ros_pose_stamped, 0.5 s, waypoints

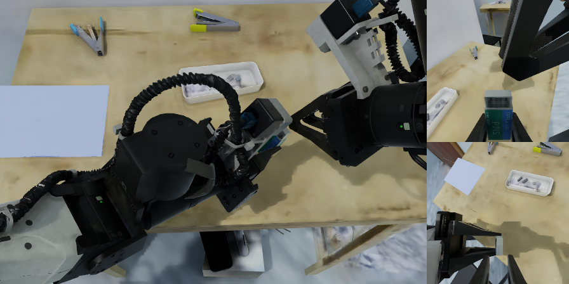R 266 -101 207, 40 58 -71, 57 -77 -30, 20. L 266 -66 143, 54 -77 -34, -83 -54 -10, 26. Camera 57 5 555, 45 0 -89, 0 -100 1
right_pose: {position: {x: 0.2659, y: -0.1006, z: 0.2070}, orientation: {x: -0.895, y: -0.237, z: -0.286, w: 0.246}}
right_gripper: {position: 0.0202}
left_pose: {position: {x: 0.2657, y: -0.0656, z: 0.1427}, orientation: {x: 0.706, y: -0.416, z: 0.522, w: 0.236}}
left_gripper: {position: 0.0256}

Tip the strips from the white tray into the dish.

right_pose: {position: {x: 0.2629, y: -0.1011, z: 0.2050}, orientation: {x: -0.897, y: -0.239, z: -0.279, w: 0.246}}
right_gripper: {position: 0.0213}
left_pose: {position: {x: 0.2718, y: -0.0624, z: 0.1474}, orientation: {x: 0.708, y: -0.403, z: 0.534, w: 0.226}}
left_gripper: {position: 0.0243}
